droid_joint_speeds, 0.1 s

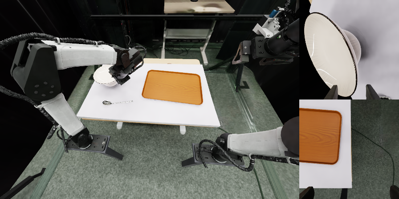R joints -13 78 97 -84 -6 -12, 277 -356 297, 44 1 -90, 1 -100 0, 94. L joints -33 102 75 -57 -42 6, 345 220 118, 42 52 -74, -44 -60 -67, 35. Camera -97 -29 559, 56 8 -82, 9 -100 -3

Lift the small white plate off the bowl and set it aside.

[0.00, 0.00, 0.00, 0.00, 0.00, 0.00, 0.00, -0.01, 0.02, 0.02, -0.03, -0.02, -0.01, 0.63]
